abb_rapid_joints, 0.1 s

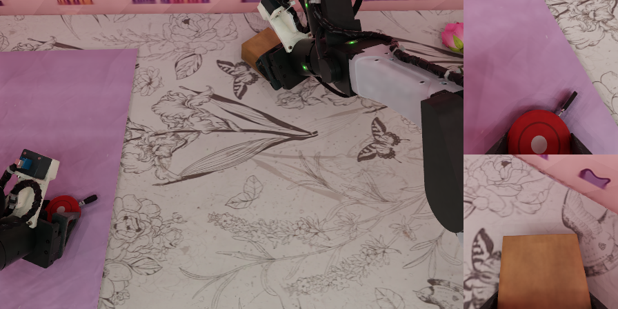R joints 20 150 119 -9 -15 -13, 613 -33 25, 60 49 -64, 64 -77 1, 64. L joints 8 89 19 24 21 21, 320 287 20, 69 -27 -68, -37 -93 -1, 50. Camera -3 -1 703, 53 5 -85, 2 -100 -4
T_ROB_R: MoveAbsJ [20.4,150.5,118.8,-9.3,-14.6,-13.0], vmax, fine, tool0;
T_ROB_R: g_MoveTo 63.9;
T_ROB_L: MoveAbsJ [8.2,88.8,19.0,23.5,21.1,21.4], vmax, fine, tool0;
T_ROB_L: g_MoveTo 50.1;

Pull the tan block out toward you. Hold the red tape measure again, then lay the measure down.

T_ROB_R: MoveAbsJ [21.1,148.0,113.2,-6.1,-14.1,-12.6], vmax, fine, tool0;
T_ROB_R: g_MoveTo 53.4;
T_ROB_L: MoveAbsJ [8.2,85.8,20.1,19.4,21.2,21.4], vmax, fine, tool0;
T_ROB_L: g_MoveTo 8.9;
